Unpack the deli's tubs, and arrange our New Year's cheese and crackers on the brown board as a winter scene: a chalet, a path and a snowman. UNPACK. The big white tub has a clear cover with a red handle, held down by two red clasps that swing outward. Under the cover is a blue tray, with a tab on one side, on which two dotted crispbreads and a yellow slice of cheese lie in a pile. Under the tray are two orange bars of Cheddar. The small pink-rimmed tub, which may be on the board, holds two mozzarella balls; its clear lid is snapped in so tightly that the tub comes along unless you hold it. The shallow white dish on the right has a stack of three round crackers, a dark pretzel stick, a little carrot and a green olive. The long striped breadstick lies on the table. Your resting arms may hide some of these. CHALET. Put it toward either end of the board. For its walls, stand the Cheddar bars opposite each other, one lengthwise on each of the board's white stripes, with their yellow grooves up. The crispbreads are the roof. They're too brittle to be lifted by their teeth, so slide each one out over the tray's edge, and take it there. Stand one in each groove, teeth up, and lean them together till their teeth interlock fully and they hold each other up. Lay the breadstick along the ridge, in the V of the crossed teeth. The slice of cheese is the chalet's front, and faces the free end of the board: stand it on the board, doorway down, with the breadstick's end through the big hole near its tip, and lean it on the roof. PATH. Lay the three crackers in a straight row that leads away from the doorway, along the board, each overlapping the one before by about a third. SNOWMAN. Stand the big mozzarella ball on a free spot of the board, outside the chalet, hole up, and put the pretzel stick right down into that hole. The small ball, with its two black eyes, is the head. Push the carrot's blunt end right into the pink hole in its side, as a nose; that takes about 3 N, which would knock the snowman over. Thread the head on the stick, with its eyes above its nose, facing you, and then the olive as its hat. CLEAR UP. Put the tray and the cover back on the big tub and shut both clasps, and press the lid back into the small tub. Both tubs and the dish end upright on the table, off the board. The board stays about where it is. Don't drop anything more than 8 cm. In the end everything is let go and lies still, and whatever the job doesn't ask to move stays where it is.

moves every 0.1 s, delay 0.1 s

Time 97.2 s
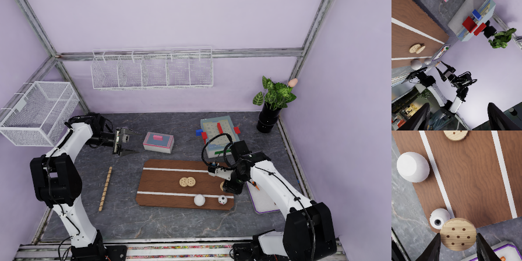C551 R531701336471595506534505594043 L445671369594534504521433571069

R465488522507491504490
R465492521507491505490
R463496521506490505490
R456499523506487505490
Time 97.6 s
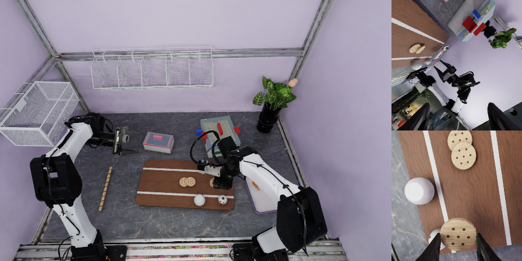C551 R520702340467594503523505597043 L445671369594534504521433571069

R463498521506489505490
R466502520507490505490
R470506519507491505490
R470510519507491505490
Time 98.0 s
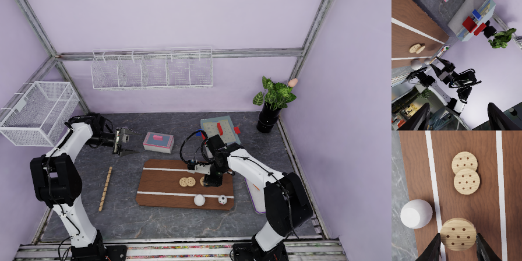C551 R510705343464593498513507599043 L445671369594534504521433571069

R473508517507492504490
R481505516507494504490
R486503514508496504490
R490503513507497503490
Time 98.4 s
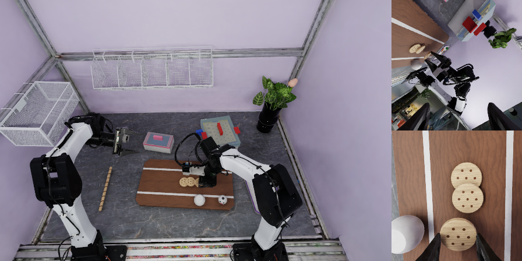C551 R505711345463593496507507600043 L445671369594534504521433571069

R492503510506498502490
R495507506504498501490
R496508504504498501490
R496509504503498501490
